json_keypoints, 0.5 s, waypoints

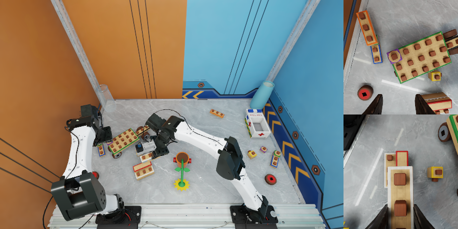R 237 158 132, -15 45 -88, 91 41 5, 31. L 292 389 183, 33 7 -94, 28 -96 3, 45. Camera -135 58 871, 65 1 -76, 0 -100 -1
{"right": {"points": [254.6, 103.7, 237.5, 213.3, 147.6, 130.6, 260.1, 168.3, 133.3]}, "left": {"points": [251.7, 380.6, 295.5, 300.9, 357.5, 183.7, 282.5, 420.1, 181.7]}}

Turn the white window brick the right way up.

{"right": {"points": [324.1, 67.3, 215.0, 289.7, 113.3, 109.2, 306.9, 123.5, 109.9]}, "left": {"points": [251.6, 380.6, 295.5, 300.9, 357.4, 183.7, 282.4, 420.1, 181.7]}}
